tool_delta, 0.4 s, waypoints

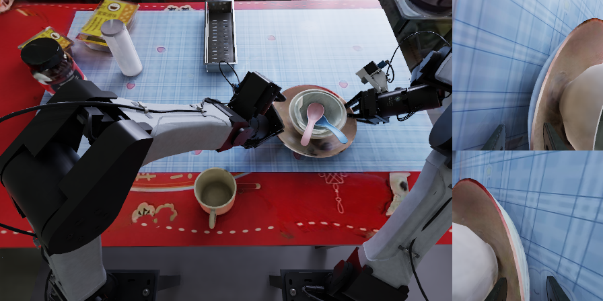R 306 552 374, -69 69 22, 73 66 19, 38. L 110 542 324, 51 76 40, 76 -62 21, 36. Camera 578, -1 90 44, 100 1 0

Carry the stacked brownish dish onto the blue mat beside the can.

R503489494499502500462 L499510503498500500464
